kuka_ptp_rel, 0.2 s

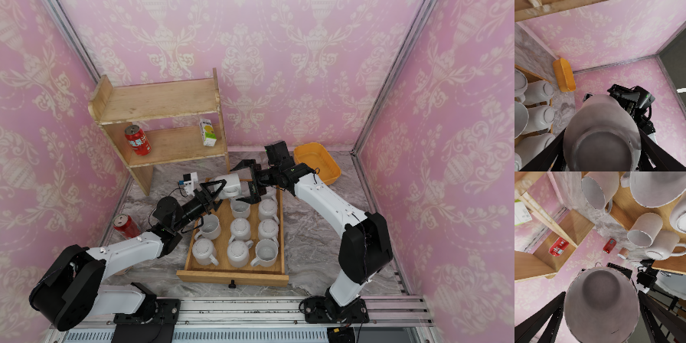R joints 30 96 83 -28 -46 107, 327 16 269, 11 88 -46, -79 -21 -58, 95. L joints -29 77 29 53 21 -80, 316 60 266, 64 -76 8, -21 -7 98, 74. Camera -125 -55 890, 63 0 -77, 0 -100 -1

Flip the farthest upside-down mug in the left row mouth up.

R: PTP_REL {A1 -0.01, A2 -0.01, A3 -0.06, A4 0.07, A5 -0.01, A6 -0.18}
R: GRIP(61.6)
L: GRIP(61.7)
